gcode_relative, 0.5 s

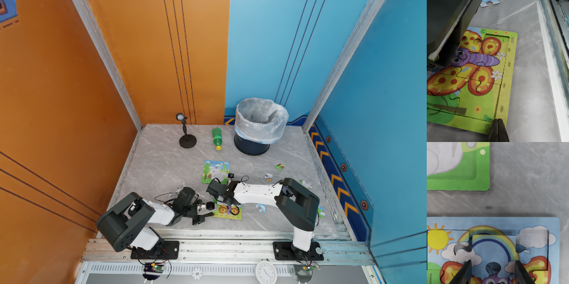R 231 -21 25, 39 -6 -92, -12 -99 1, 40. L 149 65 19, 6 -81 -58, -100 -7 0, 0. Camera -122 48 897, 64 1 -77, 1 -100 -1

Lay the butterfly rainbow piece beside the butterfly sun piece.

T1 G91 G1 X0.5 Y-0.2 Z-0.7 A-0.1 B0.0 C-0.1 S36.4
